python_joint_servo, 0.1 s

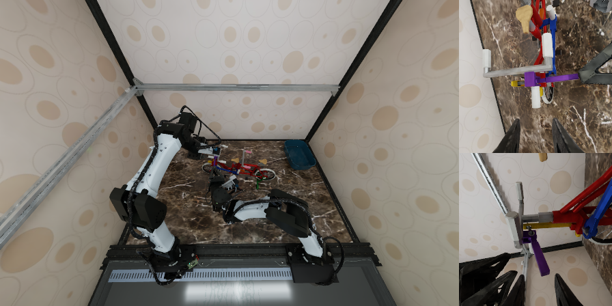R joints 68 126 71 61 57 97, 331 133 204, 98 19 6, 1 23 -97, 32. L joints -13 101 108 -72 17 91, 385 167 269, 33 -38 -87, -88 21 -42, 33. Camera -55 63 793, 65 -1 -76, -1 -100 1
right.servo_j([1.190, 2.192, 1.237, 1.069, 0.989, 1.696])
right.gripper.move(0.032)
left.servo_j([-0.229, 1.759, 1.888, -1.261, 0.297, 1.587])
left.gripper.move(0.033)

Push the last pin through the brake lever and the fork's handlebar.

right.servo_j([1.212, 2.154, 1.188, 1.111, 1.028, 1.683])
right.gripper.move(0.033)
left.gripper.move(0.034)
